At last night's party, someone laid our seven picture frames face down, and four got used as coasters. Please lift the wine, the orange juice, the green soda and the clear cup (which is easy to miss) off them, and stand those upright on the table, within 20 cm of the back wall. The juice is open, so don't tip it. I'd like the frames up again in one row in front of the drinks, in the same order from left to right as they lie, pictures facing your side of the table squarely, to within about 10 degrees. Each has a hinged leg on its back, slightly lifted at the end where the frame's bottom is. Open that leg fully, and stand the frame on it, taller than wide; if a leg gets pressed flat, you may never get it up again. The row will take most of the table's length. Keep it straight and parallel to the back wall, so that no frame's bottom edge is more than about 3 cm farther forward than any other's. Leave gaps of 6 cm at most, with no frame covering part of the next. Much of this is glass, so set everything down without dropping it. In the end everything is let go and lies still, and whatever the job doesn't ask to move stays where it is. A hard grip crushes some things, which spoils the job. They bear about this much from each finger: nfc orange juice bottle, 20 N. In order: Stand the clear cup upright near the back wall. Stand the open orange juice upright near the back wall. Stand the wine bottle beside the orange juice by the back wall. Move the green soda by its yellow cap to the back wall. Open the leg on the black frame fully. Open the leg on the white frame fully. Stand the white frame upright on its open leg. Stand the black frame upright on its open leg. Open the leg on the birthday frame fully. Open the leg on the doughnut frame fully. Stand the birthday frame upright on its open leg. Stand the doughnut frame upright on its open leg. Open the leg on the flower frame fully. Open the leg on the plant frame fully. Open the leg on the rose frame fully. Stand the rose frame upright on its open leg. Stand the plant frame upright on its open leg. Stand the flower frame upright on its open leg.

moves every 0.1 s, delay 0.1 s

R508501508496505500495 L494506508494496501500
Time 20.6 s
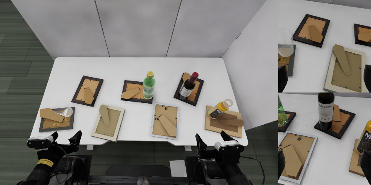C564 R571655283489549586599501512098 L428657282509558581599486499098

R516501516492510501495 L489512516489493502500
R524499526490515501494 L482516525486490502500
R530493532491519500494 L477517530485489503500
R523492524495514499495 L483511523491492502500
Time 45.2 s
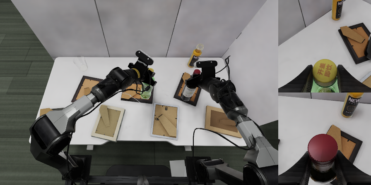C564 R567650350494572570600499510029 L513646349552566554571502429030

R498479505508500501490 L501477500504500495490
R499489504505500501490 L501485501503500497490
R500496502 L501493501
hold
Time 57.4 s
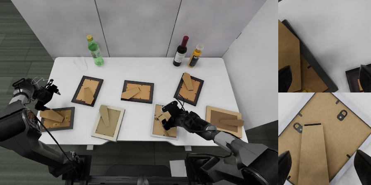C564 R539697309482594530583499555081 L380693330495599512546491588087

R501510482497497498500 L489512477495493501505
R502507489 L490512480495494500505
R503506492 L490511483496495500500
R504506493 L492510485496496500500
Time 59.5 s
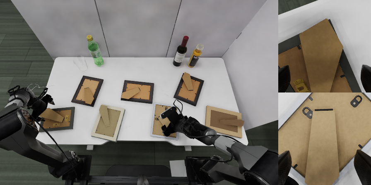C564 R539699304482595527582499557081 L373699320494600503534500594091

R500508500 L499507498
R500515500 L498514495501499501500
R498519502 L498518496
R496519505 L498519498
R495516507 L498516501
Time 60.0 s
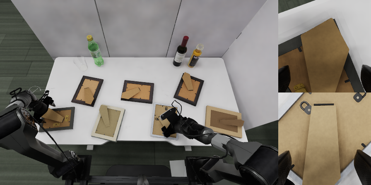C564 R539703304484595526582498558081 L373704318494600503533499594091

R494513506 L498514501
R496510505 L499510501
R497507504 L499507501
R497504503501501502484 L499503500500500500483
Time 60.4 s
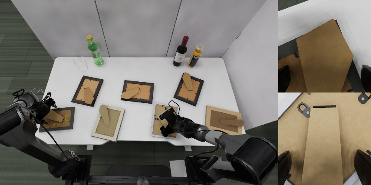C564 R538708305483595526581498558081 L372708318493600503533499594091

R498502502501501502484 L500501500500500500483
R499501502501501501492 L500500500500500500491
R499501501
R499501501
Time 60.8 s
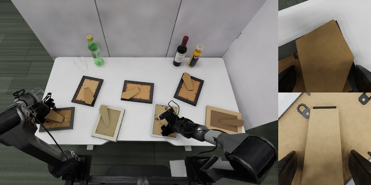C564 R538708305483595527582498557066 L372709318493600503533499594075

R498501501
R498501501500500501460 L500500500500500500460
R499501500500500501460 L500500500500500500460
R500500500500500501460 L500500500500500500460
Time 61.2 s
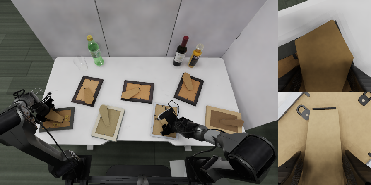C564 R538708306483595527582498557049 L372709318493600503533499594057

R500500500500500500460 L500500500500500500460
R500500500500500500460 L500500500500500500460
R500500500500500500460 L500500500500500500460
R503499501497500498490 L502497500501500506490
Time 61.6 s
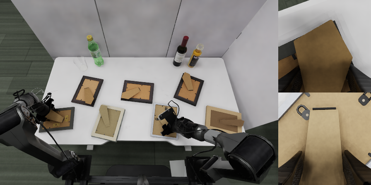C564 R538708306482595527582499558049 L372709318493600503533499594057

R507498503495500496490 L503493500502500512490
R510496503492500494490 L504489500503500517490
R512494503490501492490 L504486500503501519490
R513494502490500492490 L505486500503501519490
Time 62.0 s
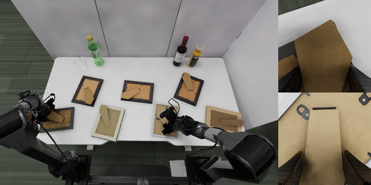C564 R540707307486597522581499558049 L372707318477597506531501595057

R513494501491498492490 L506486500503501518490
R513494501490494492490 L506486500503501519490
R513493501489491490490 L506486499503500519490
R512493501490488490490 L506485500503500520490
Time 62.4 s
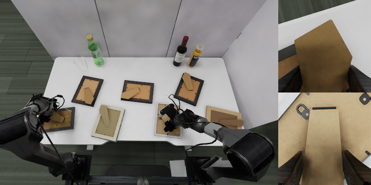C564 R543706307492599513579498561049 L374704318460591510531503595057

R512493500491487491490 L505485499503500520490
R512493501491485490490 L502488498502500514490
R512493501490483489490 L499491498501500509490
R511493502492482489490 L499493499500500504490
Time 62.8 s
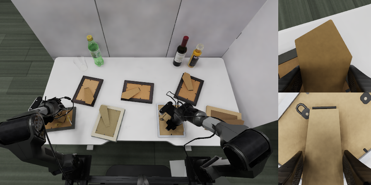C564 R545705308500600503571498571049 L376701318446583514531505595057

R511493502493482489490 L499494498500499503490
R510493503493481488490 L498494498
R510492503493480487490 L498494498
R509492503494479487490 L498494499
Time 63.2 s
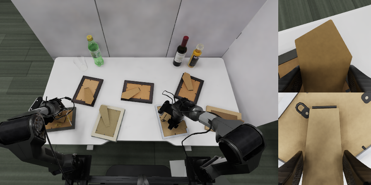C564 R547703309511599495554498584049 L376701318445582513531505595057

R509492502495479488490 L498495500
R508492502495478487490 L499497501
R507491503495478485490 L499498501
R506491503497478485490
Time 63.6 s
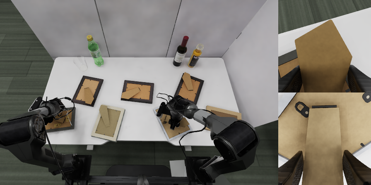C564 R548702309524597494534498594049 L375700317443581513530506595057

R506492503498478486490
R506491502498478486490
R505491503499477485490
R504491503500477485490
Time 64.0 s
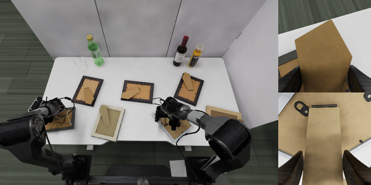C564 R548701309537593499510497599049 L375700317443581513530506595057

R504491503501477486490
R504492503501480488490
R505492502502484489490
R505493501502487489490
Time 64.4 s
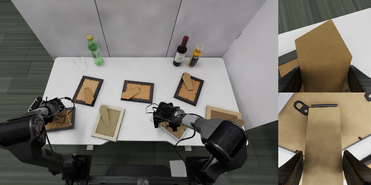C564 R547700309545589509487496599049 L375700317443581513530506595057

R506493500502488489490
R506493500503484488490
R506493500503480487490
R506493500504481488490
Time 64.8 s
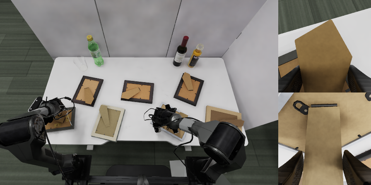C564 R547700308551584519470497595049 L375700317443581513530506595057

R505493500504484490490
R504493500504486491490
R502493500504487492490
R502494500503491494490
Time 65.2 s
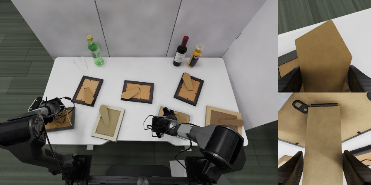C564 R547699307554579530455497589049 L375700318443581513530506595057

R502495501502495496490
R503495501502497497490
R503495501502498497490
R503495501501498497490
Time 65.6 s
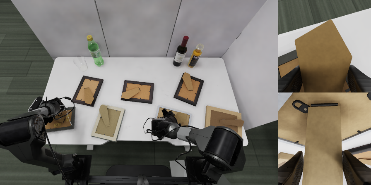C564 R547699307554577533451497587049 L375700318443581513530506595057

R503495502
R503496502
R503496501
R502496501
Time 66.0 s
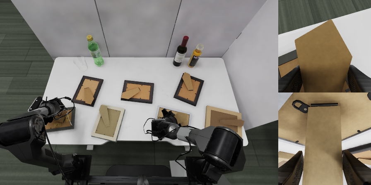C564 R547699307554577534450497587049 L375700318443581513530506595057

R502497500
R502498500
R501498501
hold
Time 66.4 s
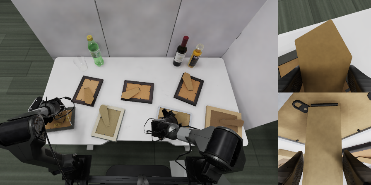C564 R548698307556576534450498586049 L375700318443581513530506595057

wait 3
R497495502502502504490 L501498500498504500490
R495491503503504508490 L500496500496507501490
R492486504505505512490 L501494500493512502490
R491484505506507515490 L501494499491514502490
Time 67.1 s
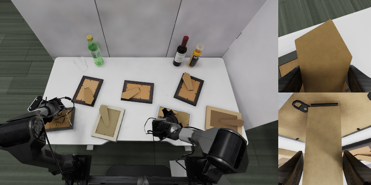C564 R547695308552577536451493587049 L375699318443581515537509593057

R489482505506508520490 L502493498489517502490
R486480506507508523490 L502492496488518503490
R485479506508507526490 L503492495487519503490
R484480506508505527490 L503492494486519503490
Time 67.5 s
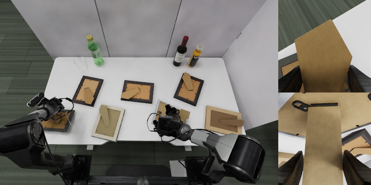C564 R545687310539583539460477589049 L375695318442580518554521581057

R485482505508504527490 L503493494486520503490
R486483505507502527490 L503493494486520503490
R485485504508501527490 L503493494485519504490
R484485504508500528490 L504493495485519504490
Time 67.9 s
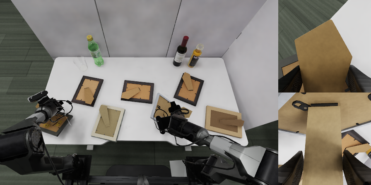C564 R544680311520586547471460587049 L375691318442579520570535562057

R482487504509498528490 L504493495485519504490
R480487505509497528490 L505493495485518504490
R478489504510495529490 L506494495484518504490
R476489504510494529490 L507494496484519503490
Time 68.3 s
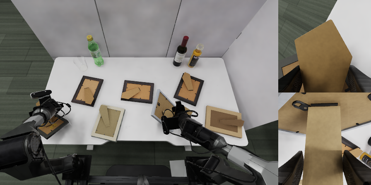C564 R542677312497583555481445582049 L376687316442579520578548540057

R473490503510493529490 L508494497484519503490
R472490502510492529490 L508494499484519503490
R470491501510491530490 L508494499485519504490
R469491500509491530490 L509494499485518504490
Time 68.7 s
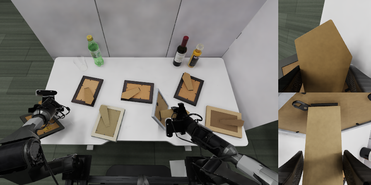C564 R537677311474574561490435575049 L377685315442579518581557513057

R468491500508490529490 L509495499484518504490
R468490500507490529490 L509497498483518504490
R470490501505491527490 L509498497483518504490
R472490500503491524490 L509498497484518505490
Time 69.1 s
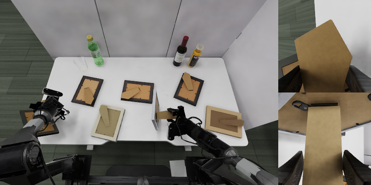C564 R531678310452562562499429570049 L379683314440579516577562486057

R474490501502492523490 L508499497484517505490
R475491503501492522490 L507500496484517505490
R476492505500491521490 L506501495483518506490
R477491507500490520490 L505502494483518507490
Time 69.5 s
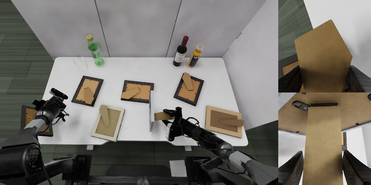C564 R526680310438554557505430572049 L381682313438577515568562461057

R478493509500488518490 L504503493482518508490
R479493511501486516490 L503503493482518508490
R482491513503487512490 L503503493482518509490
R485490512505487509490 L502503494483518509490
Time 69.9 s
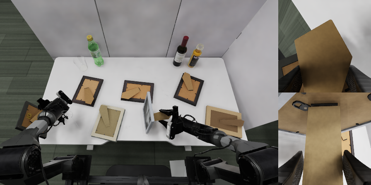C564 R522684311426550545500433575049 L382682312434574514553559439057

R488490510505489507490 L502503494483518509490
R489490509505491506490 L501503494482518509490
R490488508504494507490 L501503495482518509490
R492486507503497508490 L501503495482518509490
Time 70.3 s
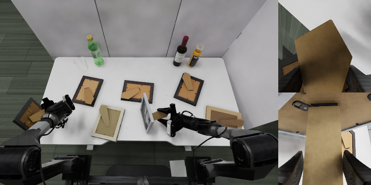C564 R521686312423550539492432573049 L382681311431570516536552423057

R493485506502499508490 L501504495482518509490
R492484506502500508490 L501505495481518509490
R492484506502500508490 L502505495481517509490
R492484507502500509490 L502506495481517510490
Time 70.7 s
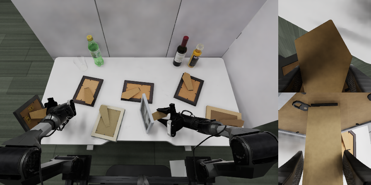C564 R521685312422550538490431572049 L382681311427566519512539409057

R493486505501500508490 L502507495480517510490
R495490504501501506490 L501508494480517509490
R498494503500501504490 L502508494479517509490
R500498502 L502509494479517509490
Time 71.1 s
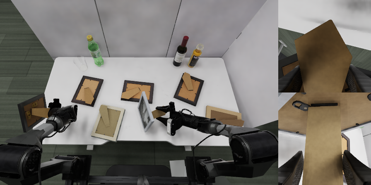C564 R519682313419544538495429571049 L383682311425562522491522403057

L502509495479516509490
L502509495479516509490
L502509494478516509490
L503510493478515509490
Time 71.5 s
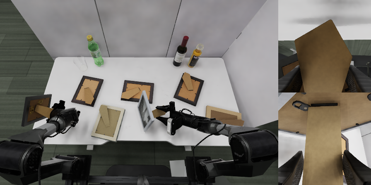C564 R519682313418544538495429571049 L384683311424560524474505404057

L503510492477515509490
L503510492477514508490
L501508493483510506490
L501508492484509506490
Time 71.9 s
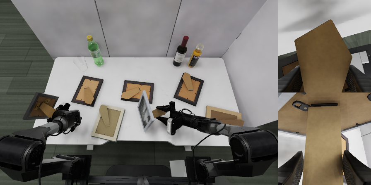C564 R519682313418544538496430571049 L386685311423559524457480412057

L501509491483508506490
L500508491485506505490
L500508491485506505490
L500508491485506505490
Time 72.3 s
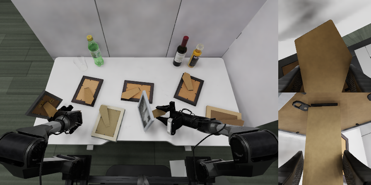C564 R519682313418544538496430571049 L387687311422558524451468419057

L500507491488504504490
L499505491492501503490
L498504491495499502490
L498504491496499502490
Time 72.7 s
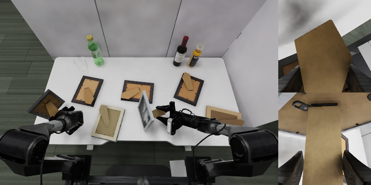C564 R519682313418543538496429571049 L387687311422558524448462424057

L498504491496499501490
L498504491496499501490
L498503493497499501490
L499502495
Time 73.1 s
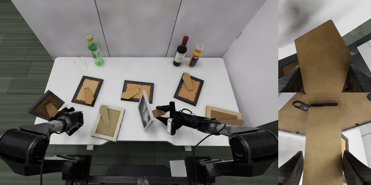C564 R519682313418544538495429571049 L387688309422558522449459424057

L499501498
hold
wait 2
R499506499 L499508500
R499513499500499499490 L499514501500501499490
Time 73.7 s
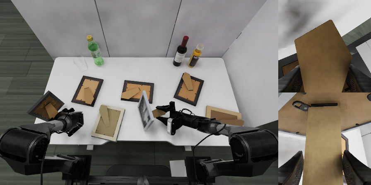C564 R519682313418543538495429571049 L387689308421558520450458425057

R499511499 L499512502
R499511499 L501512504
R500511498 L501513503
R500509498 L501511502
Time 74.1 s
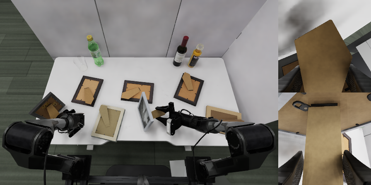C564 R519686314418544537494429570049 L386692308421558521449457425057

R500509497 L501510502
R501509497499501500490 L502509502
R502509497499503500490 L504509501501499499490
R503508497498504500490 L506508500501498499490
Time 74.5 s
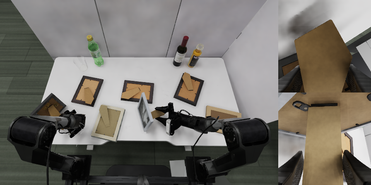C564 R519688314418544538494428570049 L386695308421557521450458425057

R503507497498504500490 L506506500
R504508496498503499490 L506507499499499498490
R504508496498503498490 L507508499499498497490
R503508495498503498490 L507508499499498497490
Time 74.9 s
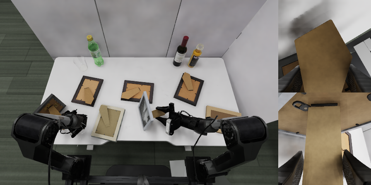C564 R520689315420542542500429570049 L387695308419556520452458423057

R503507495498502497490 L506508499499498497490
R503507495498501497490 L505508499499499497490
R502507494499500497490 L505508499499500497490
R502507494499500497490 L505507499499500497490
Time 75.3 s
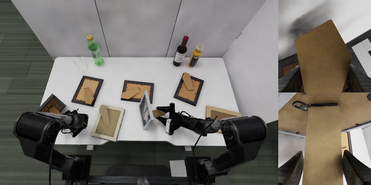C564 R520689316421542544502429571049 L388696308419555519453458422057

R502507494499500497490 L504507499499500497490
R501506494499499497490 L504507499499500497490
R501506495499499497490 L504506500499500497490
R501506495499498497490 L504505500499500497490
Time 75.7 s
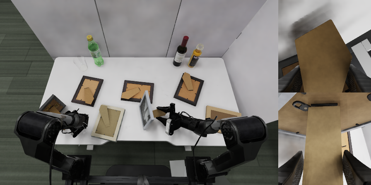C564 R521689316421542545502430571049 L388696307419556518454458422057

R501505495499499497490 L503504501
R501505496 L502503502
R501505497 L502501502
R502505498 L501500502
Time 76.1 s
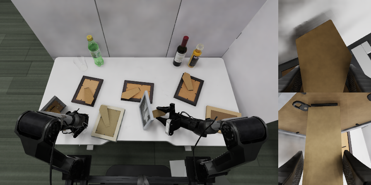C564 R520689315421542545502429571049 L388697307420557517454458422057

R502504498 L501500502
R501504498 L500499502
R501503498 L499498502
R501503498 L499498501
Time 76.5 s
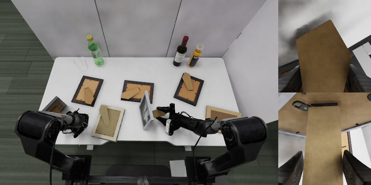C564 R520689315421542545502429571049 L389698307421558517452458423057

R501503499 L499498500
R501503499 L499498500
R501503499 L499498500
R501503499 L499498500
R501502499 L499498500
R501502499 L499498500
R501502499 L499498500
L499498500
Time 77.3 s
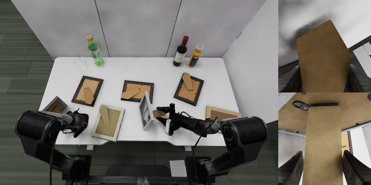C564 R521689315421543544502430571049 L389698307421559517452458423057

hold
hold
hold
hold
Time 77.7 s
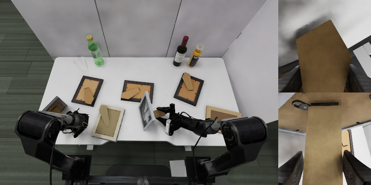C564 R521689315422544544501430571049 L389698307421559517452458423057

hold
R499500500500499501514 L499499500501500501514
R499500500500499501513 L499499500501500501513
R498498500500499501511 L499499500500500501511
R497490506500502506500
